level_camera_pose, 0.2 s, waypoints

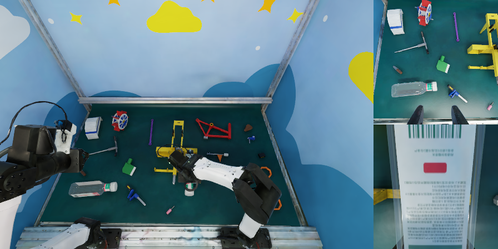R 17 831 342, 0 96 27, 100 0 -3, 49. L -342 518 285, 3 78 62, 100 -3 0, 31. Camera 871, 0 78 63, 100 0 0
R504708336500596527600500497049 L415629321503578562600497500031

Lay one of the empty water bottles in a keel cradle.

R505709338501596528600500498048 L415629321503578562600497500030
